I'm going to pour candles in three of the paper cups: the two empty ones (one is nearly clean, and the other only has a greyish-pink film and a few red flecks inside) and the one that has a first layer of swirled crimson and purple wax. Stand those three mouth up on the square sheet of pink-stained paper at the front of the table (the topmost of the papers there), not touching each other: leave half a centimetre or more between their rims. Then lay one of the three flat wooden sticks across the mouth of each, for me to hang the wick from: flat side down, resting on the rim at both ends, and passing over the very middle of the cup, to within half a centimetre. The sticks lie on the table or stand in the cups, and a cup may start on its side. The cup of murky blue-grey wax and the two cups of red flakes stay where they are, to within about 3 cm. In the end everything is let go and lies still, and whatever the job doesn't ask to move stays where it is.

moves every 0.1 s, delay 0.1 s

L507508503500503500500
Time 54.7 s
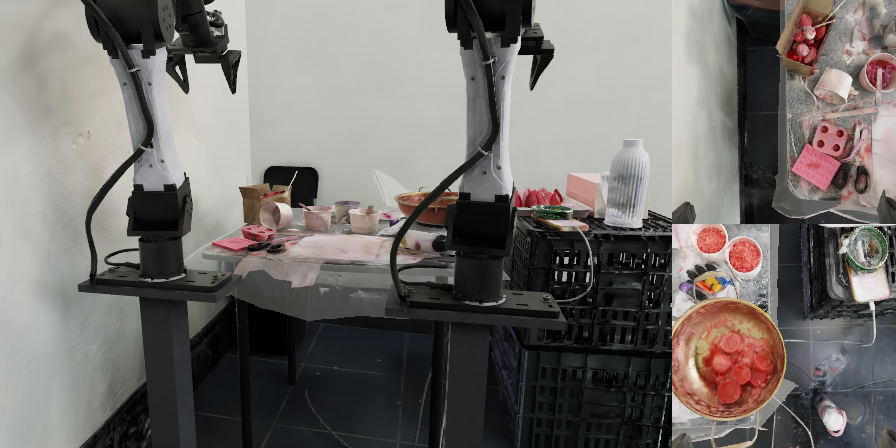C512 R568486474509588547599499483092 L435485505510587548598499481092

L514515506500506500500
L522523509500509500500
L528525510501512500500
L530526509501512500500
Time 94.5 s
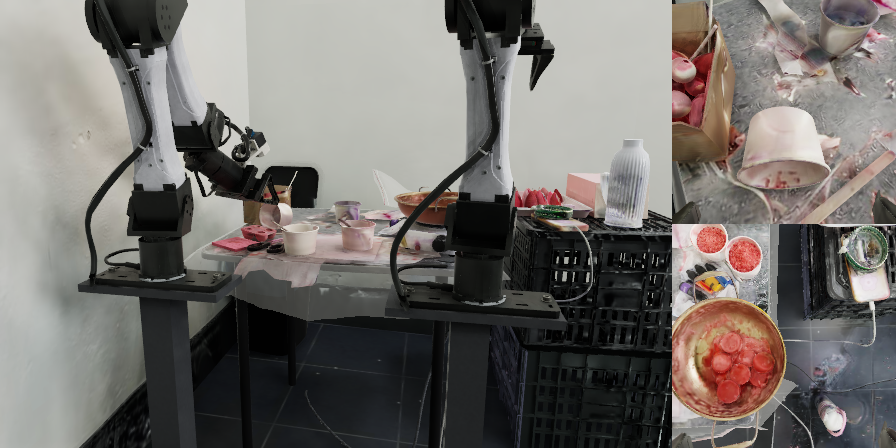C512 R568486474509588547599499483092 L458540518552555565578499438086

L509522512498497500494
L508522511498497500500
L505517508498497500500
L504514506498498500500
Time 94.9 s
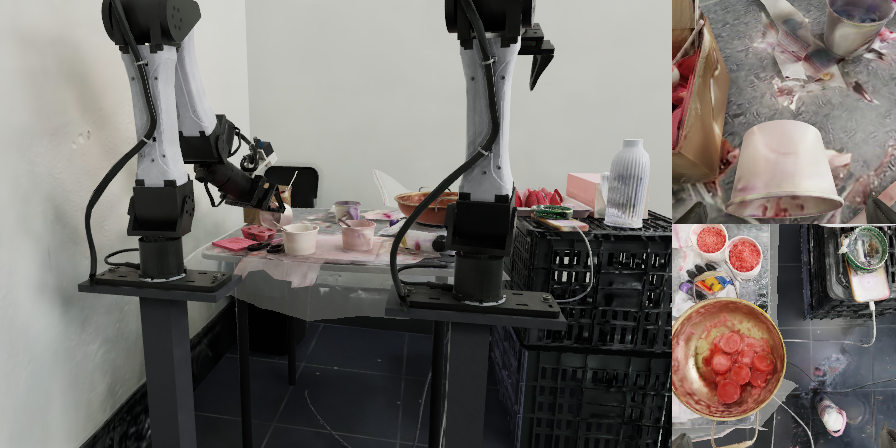C512 R568486474509588547599499483092 L461546522552555565579499438079

L504510507
L505509507
L504507507
L503503508
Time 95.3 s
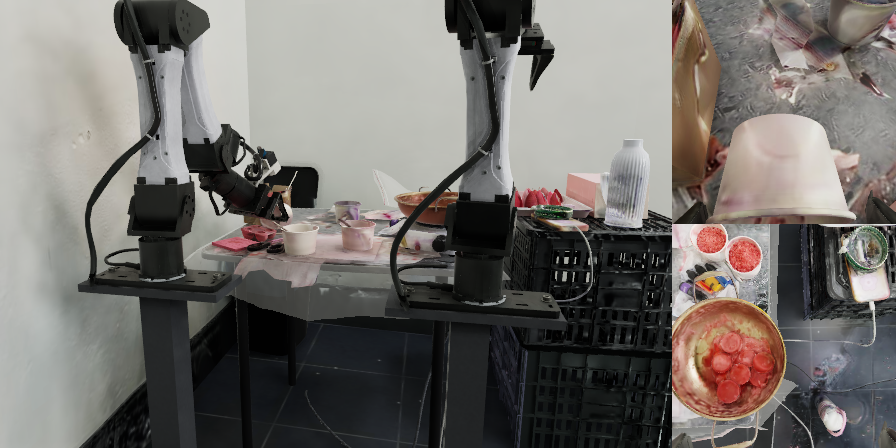C512 R568486474509588547599499483092 L462550523552557564579498438079

L503502508
L504501510
L504500510
L503498509
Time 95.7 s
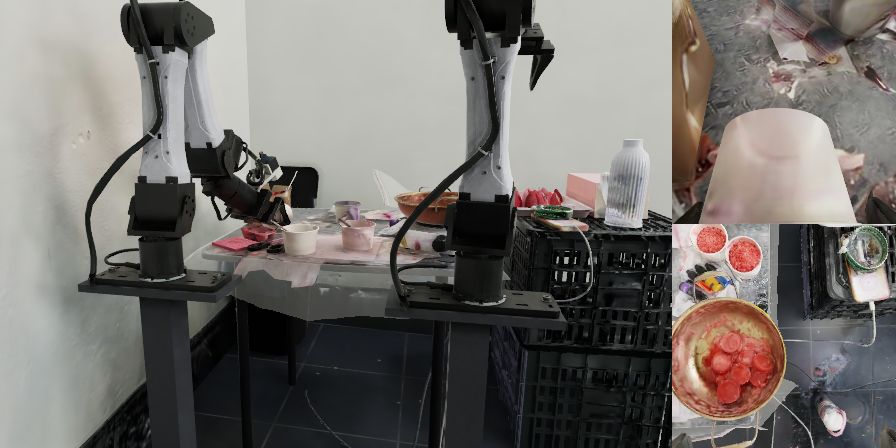C512 R568486474509588547599499483092 L463553524551557564579497439079

L503494510
L502493510
L502492510
L502492510502498499495
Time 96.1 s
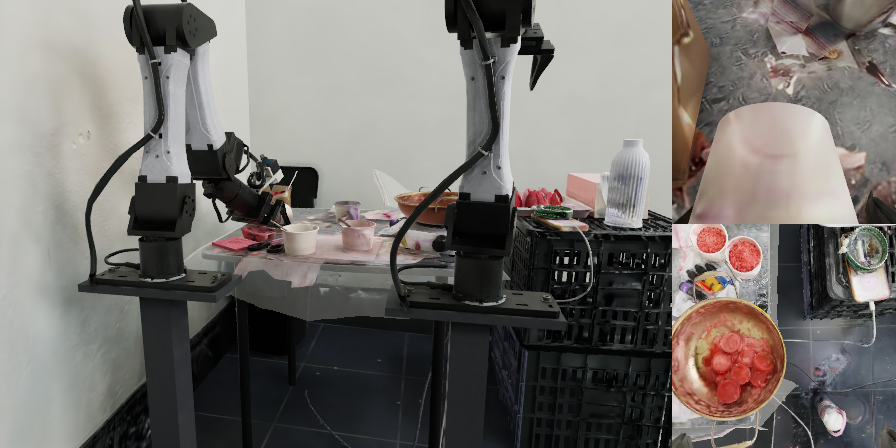C512 R568486474509588547599499483092 L463554524551558563579497439079

L502491510503498499495
L502492510503499500494
L502492509503499500494
L502493509502499500494
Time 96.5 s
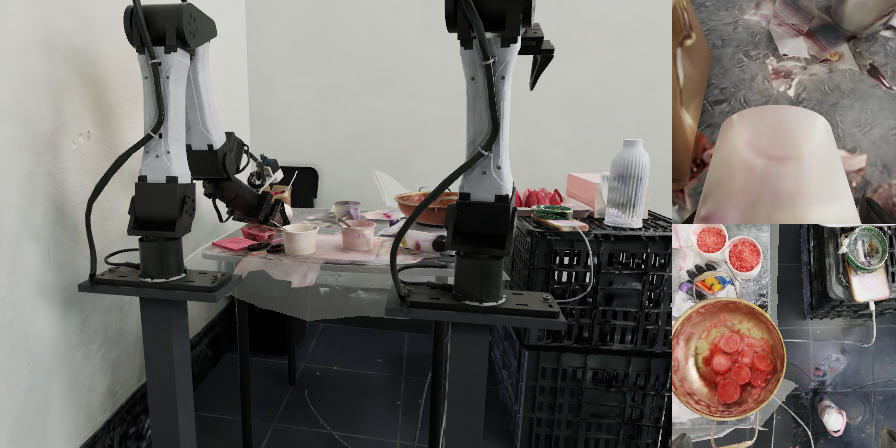C512 R568486474509588547599499483092 L463554524551558564579497439071

L502493509502499500494
L501492509502499500494
L502492509502499500494
L502492509502499500494
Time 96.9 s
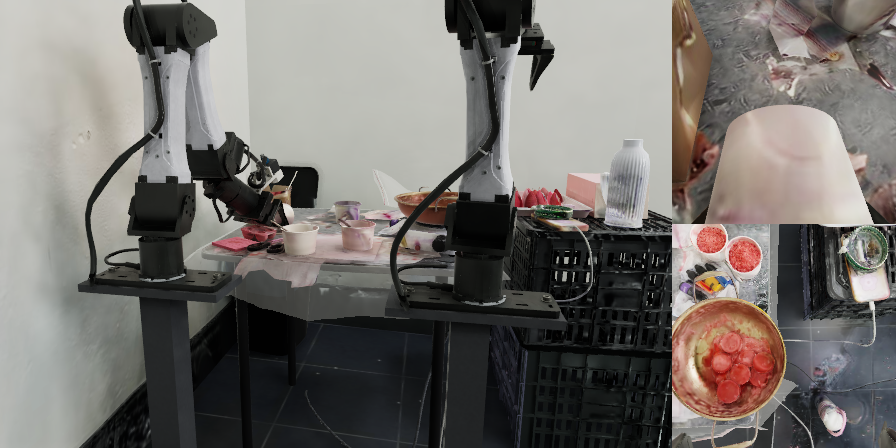C512 R568486474509588547599499483092 L463554524551558564579497439064

L502492509502499500495
L502492509502499500495
L501492509502499500507
L502492509
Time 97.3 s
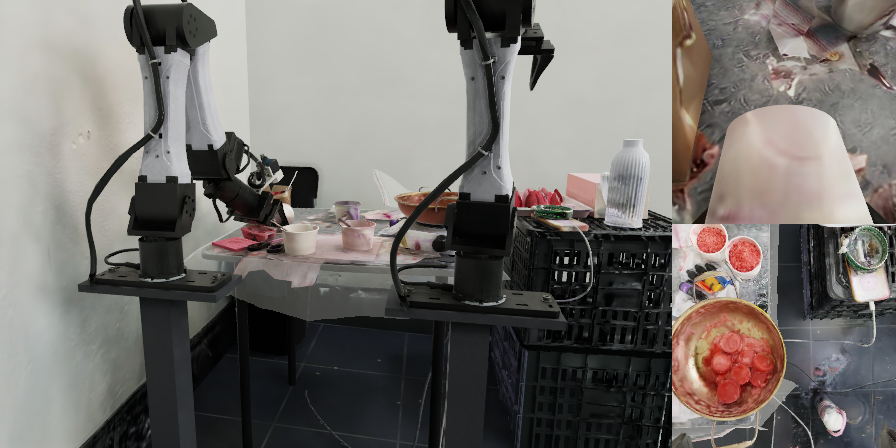C512 R568486474509588547599499483092 L463554524551558564579497439064

L501493508
L501494507
L501494507
L501494507
L501494507
L501494507
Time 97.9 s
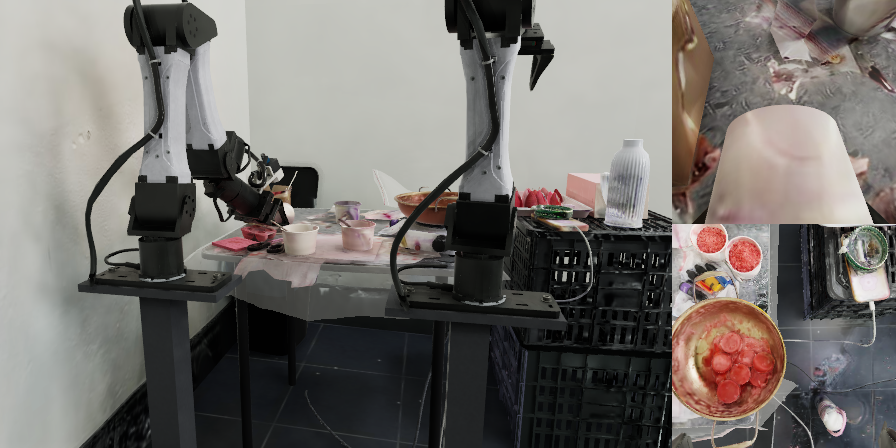C512 R568486474509588547599499483092 L463554525551558564580498439064

L501495505
L501497503
hold
hold
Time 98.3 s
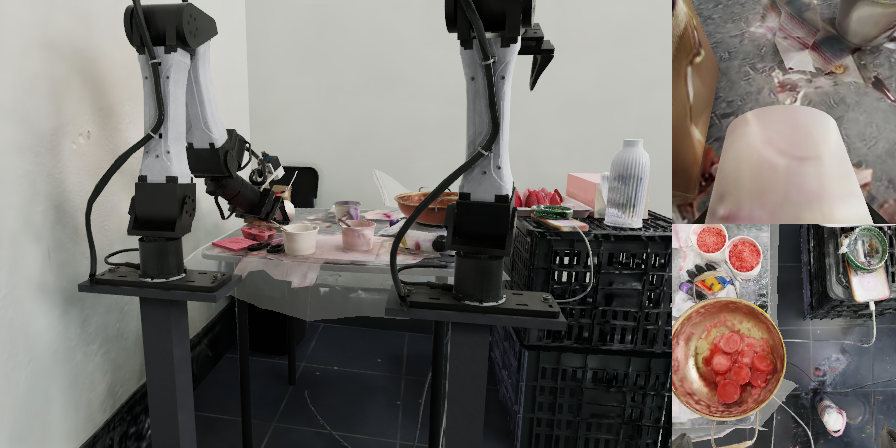C512 R568486474509588547599499483092 L464553526550557565580498440064

L502486499502499499500
L504474497504499498500
L506453497506498498500
L506439497507497498500
L505448499500497503500
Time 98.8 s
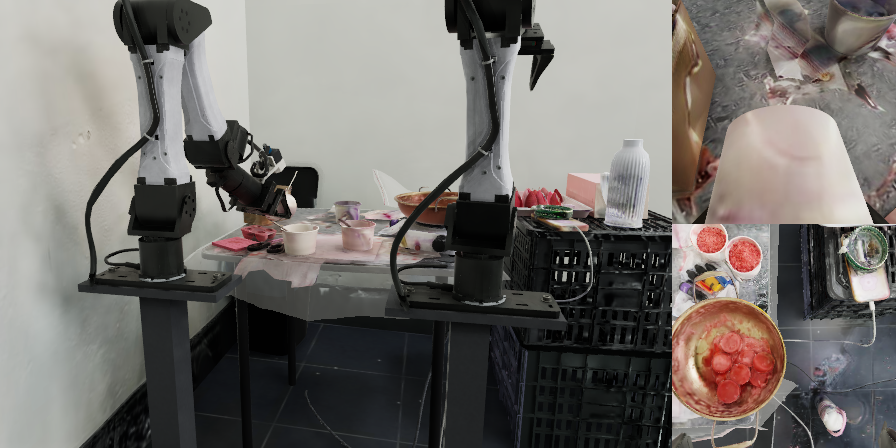C512 R568486474509588547599499483092 L465547524550558564580497440064

L503461503493496507500
L505475500489496511500
L507480497488496512500
L512482491488497512500
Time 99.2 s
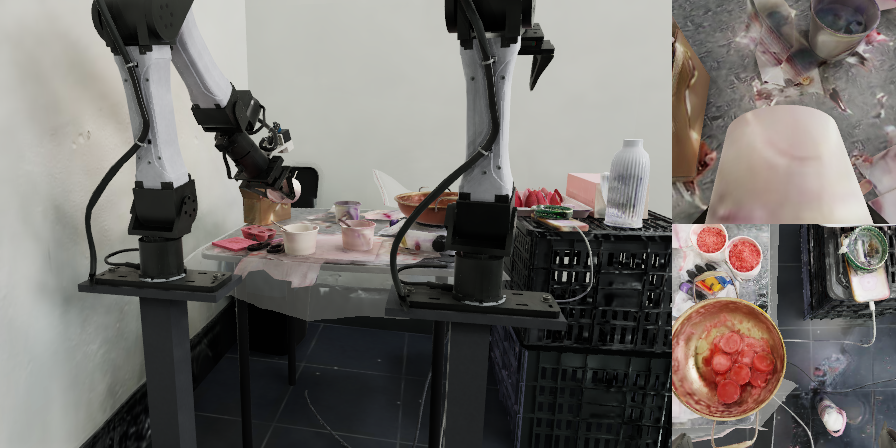C512 R568486474509588547599499483092 L468538521544572555581495442064

L515485489487496512500
L520492483486496513500
L522497480485495513500
L514498488491494509500
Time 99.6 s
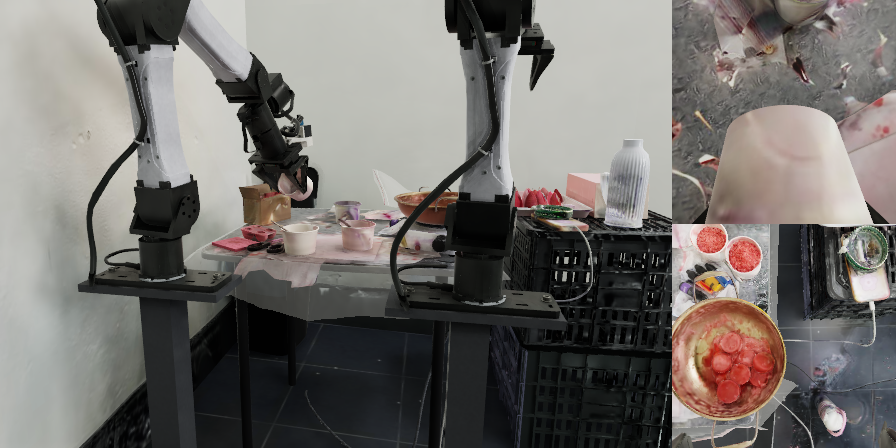C512 R568486474509588547599499483092 L476535513532587537581495442064

L513499491491493508500
L514500486487494510500
L518503483484495512500
L518504485484495512500
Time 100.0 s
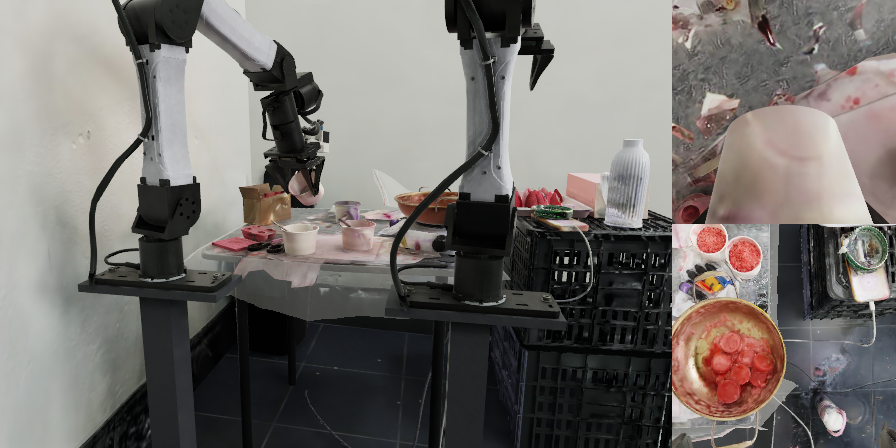C512 R568486474509588547599499483092 L481536506520595522583496444064

L514505489484494512500
L512506492483494512500
L510510494483495512500
L510515495483496511500
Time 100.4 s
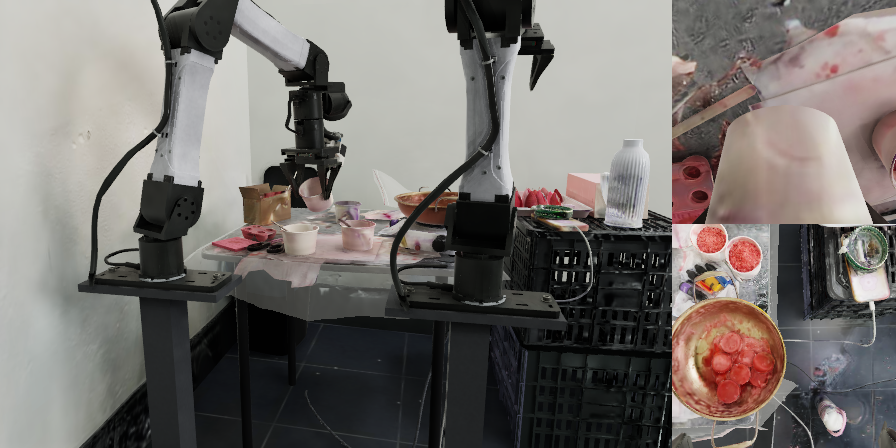C512 R568486474509588547599499483092 L486538501504600501585497448064

L508519495484497510500
L507519496485497508500
L506515496489497505500
L505512497491498503500
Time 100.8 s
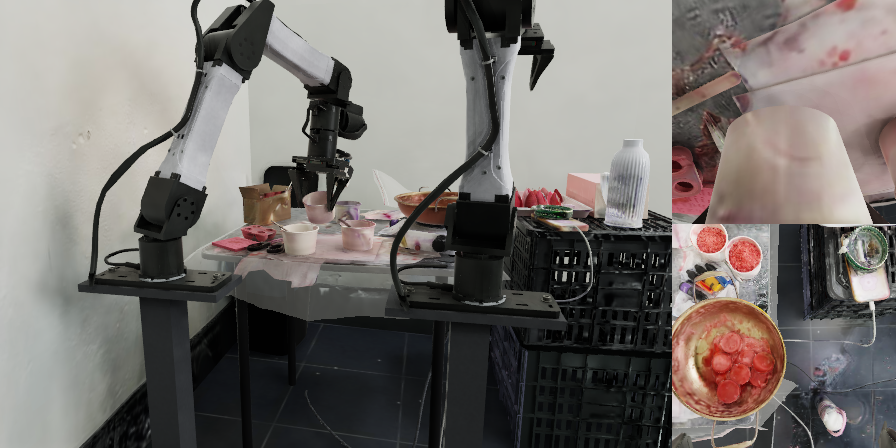C512 R568486474509588547599499483092 L487545500490598483587500451064

L504510497492498502500
L503511497492498502500
L502511497493498502500
L501510497493498502500
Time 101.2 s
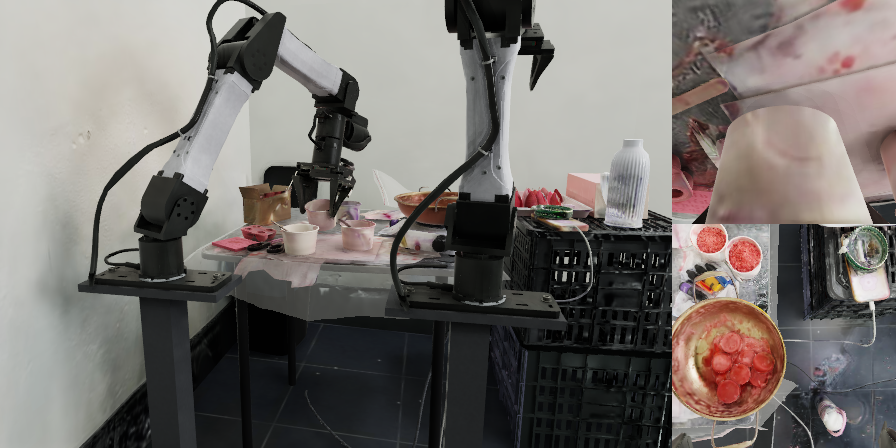C512 R568486474509588547599499483092 L488548500487596476587500451064

L501510498493498503500
L501509498494498502500
L501508498495498501500
L500505498495499501500
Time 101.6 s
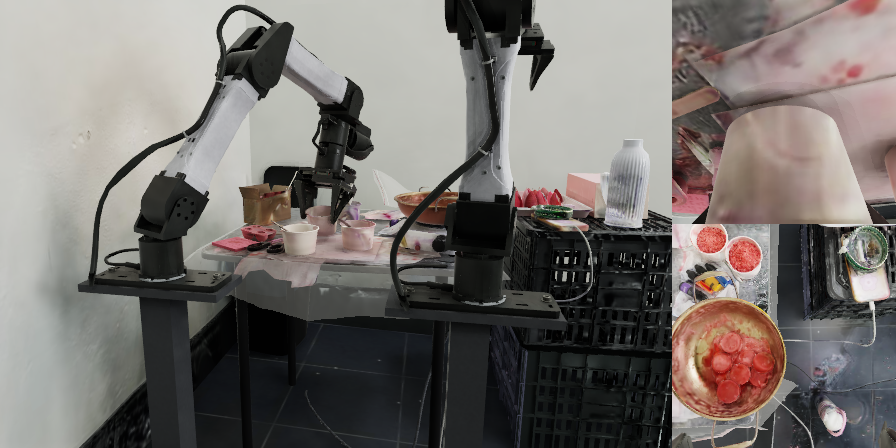C512 R568486474509588547599499483092 L488551499484594471588500452064

L500503498496499500500
L500504499497499500500
L500503498
L500503498
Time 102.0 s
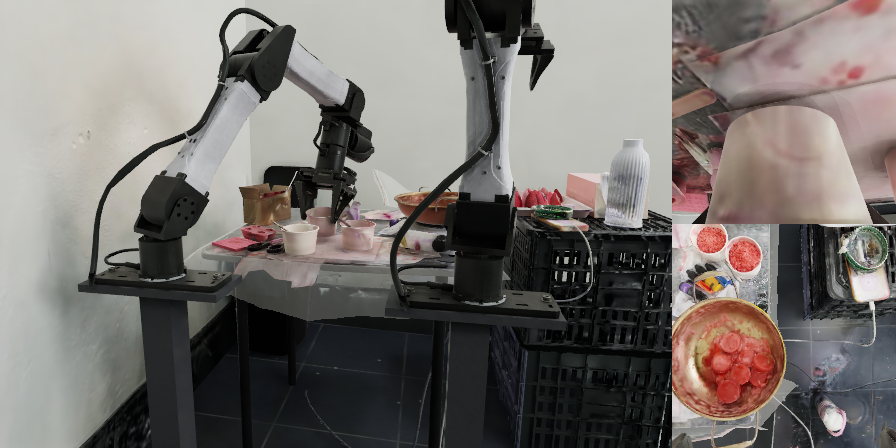C512 R568486474509588547599499483092 L488551499483594469588500452064

L499503498
L499503498
L500503498
L500503498
L499504498
L499504498
L499504498
L499504498
L499504498
L499504498
L499503498
L499501498
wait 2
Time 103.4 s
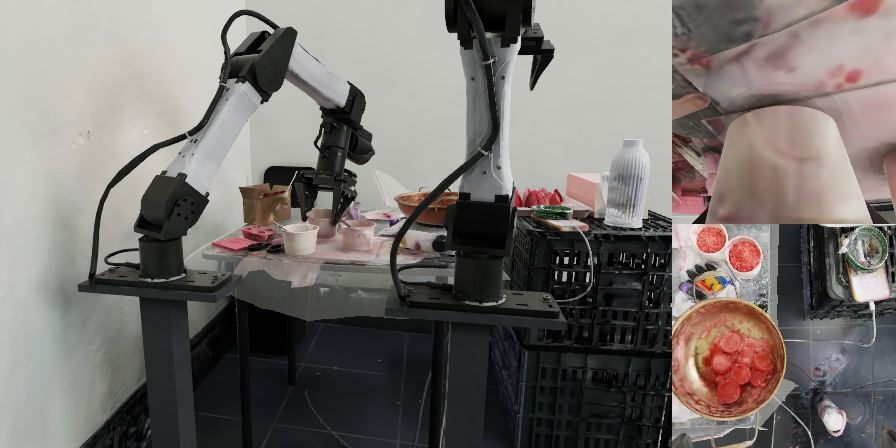C512 R568486474509588547599499483092 L489552499483593468588499452064

hold
L498500496498500501500
L498500493497500502500
L498500494497500502500
L498502494497500502500
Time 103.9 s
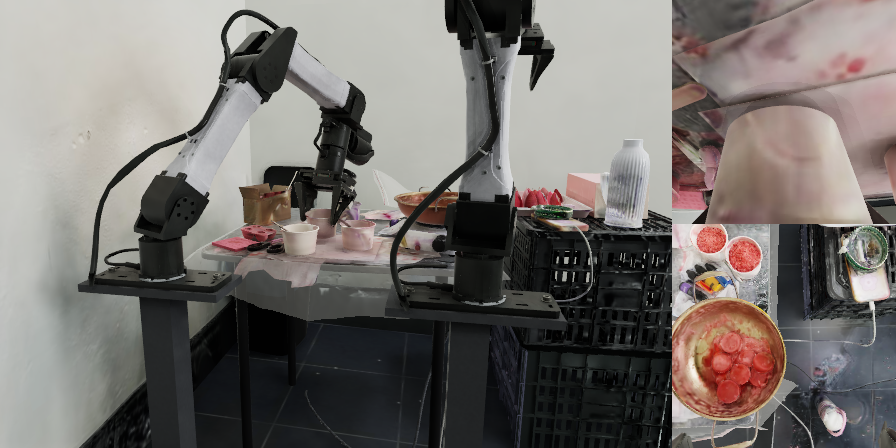C512 R568486474509588547599499483092 L488552498482592466588499452064

L498503493497501502500
L498505494497501502500
L498507494496501503500
L498510494496501503500
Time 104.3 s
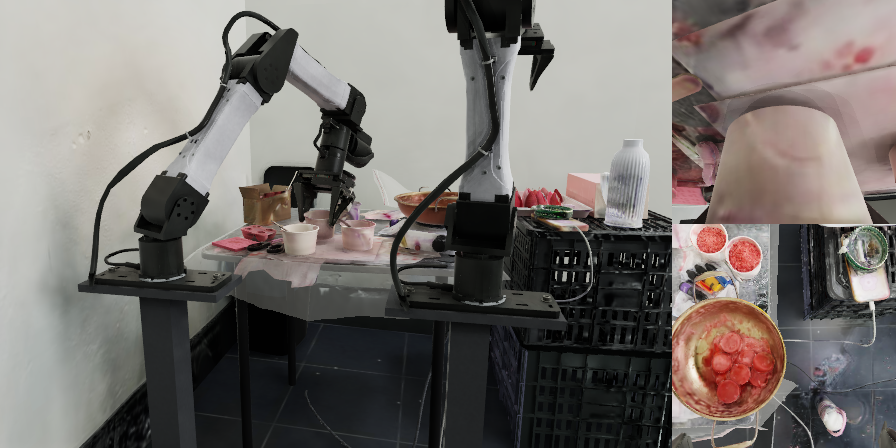C512 R568486474509588547599499483092 L487552497481591464588500453064

L499511495497501503500
L499511495497501502500
L500500500500500500500
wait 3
L500501500500500500523
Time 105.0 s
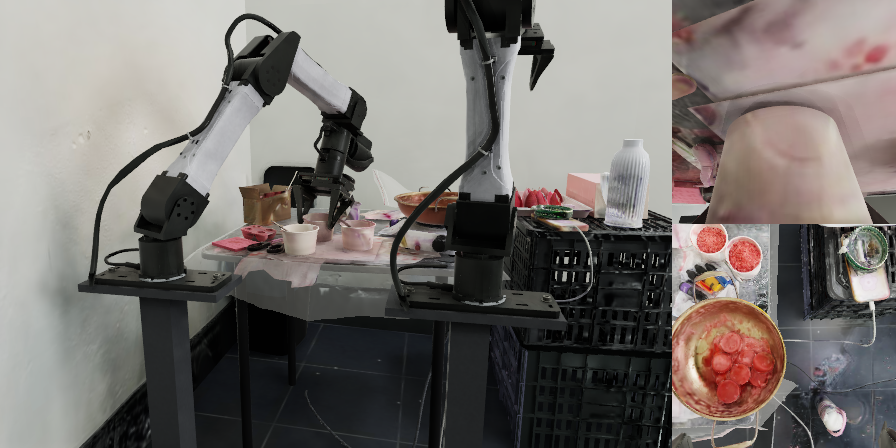C512 R568486474509588547599499483092 L487553496479590462588500453064

L500501500500500500523
L500501500500500500512
hold
hold
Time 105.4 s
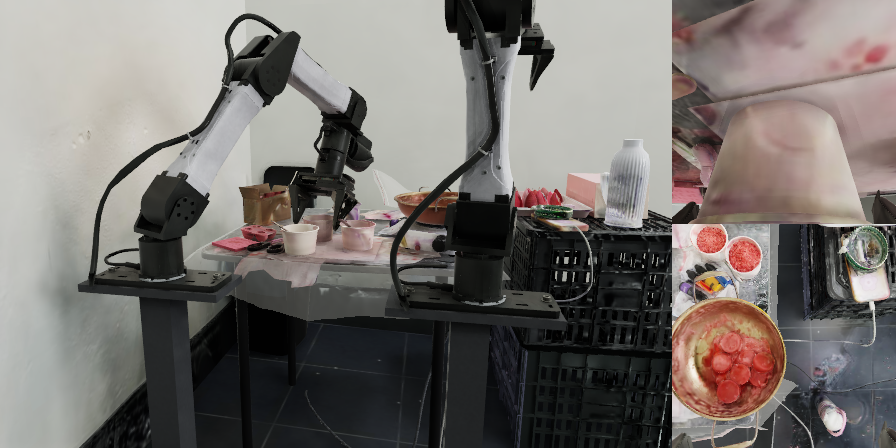C512 R568486474509588547599499483092 L487553496479590462588500453086

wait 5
L502490501503500498500
L503479503506500495500
L504468505511503491500
L505457507515506486500
L502455501519509484500
L496462493519512484500
L488472478518513486500
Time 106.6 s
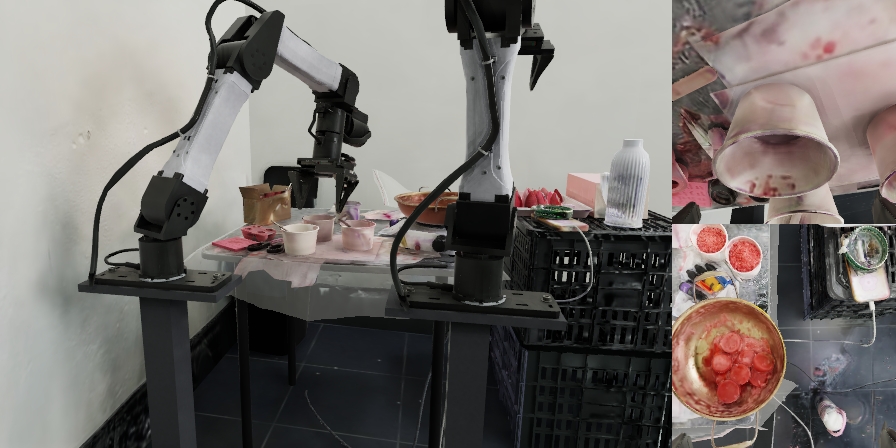C512 R568486474509588547599499483092 L489544498491597476586495449086

L483478469517514487500
L479481463516513489500
L478483462515512490500
L479487466513510492500
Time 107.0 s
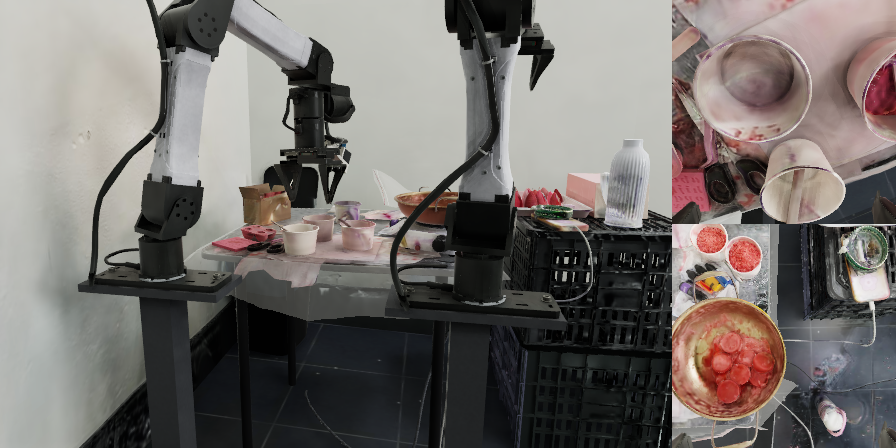C512 R568486474509588547599499483092 L485538488505600493579492439086

L481491470513509492500
L484494475514509492500
L486496478513508493500
L490496486510506496500
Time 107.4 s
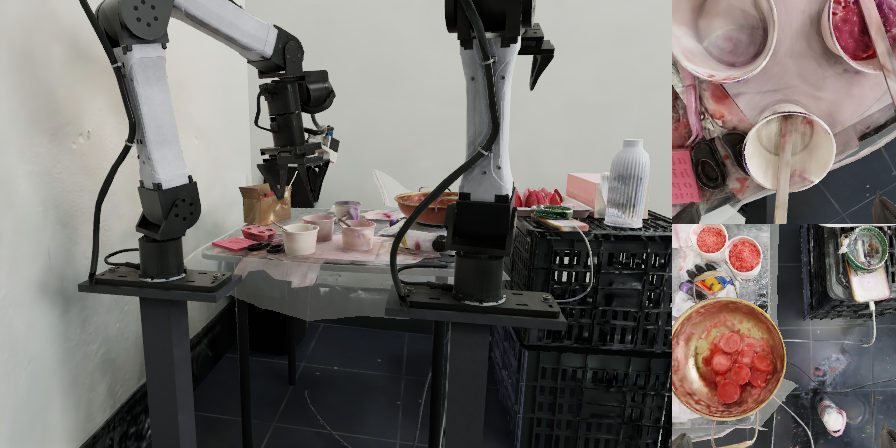C512 R568486474509588547599499483092 L481535478516599505572491432086

L491499490510506495500
L493502491512507494500
L492502491511507495500
L495502495511507495500
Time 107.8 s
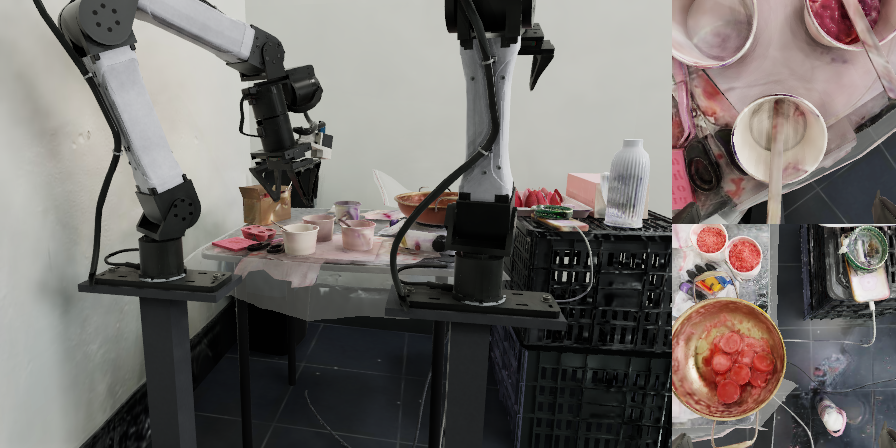C512 R568486474509588547599499483092 L479535473524596512568493427086

L497504499511507495500
L497506500510506495500
L498505501510506496500
L498505501508505498500
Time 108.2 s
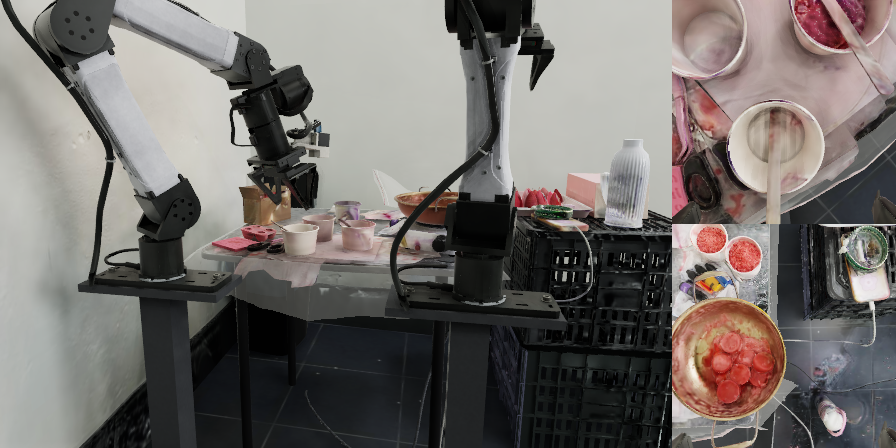C512 R568486474509588547599499483092 L480536473532593519564494423086

L498504501506504499500
L498502501505503500500
L497500501504502500500
L497499501504502500500
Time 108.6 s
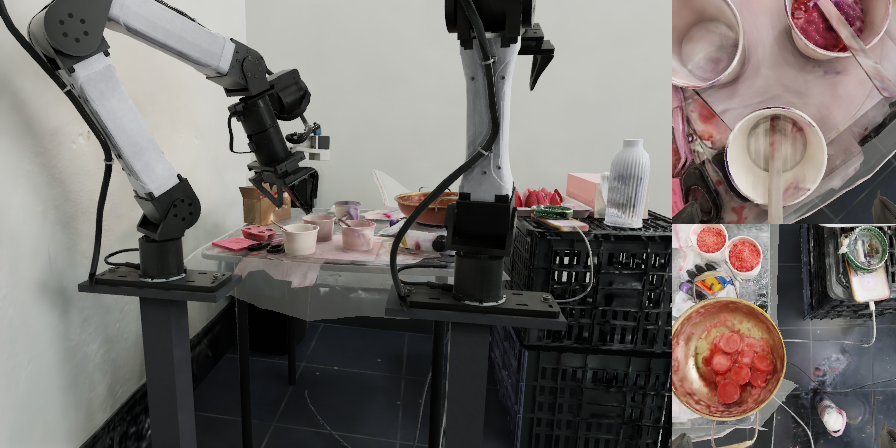C512 R568486474509588547599499483092 L480538473534592521561496421086

L497499500504501500500
L497499500504501500500
L497499500504501500500
L497499501504501500500
L497499501504501500500
L497499501504501500500
L496499500504501500500
L496499500503501500500
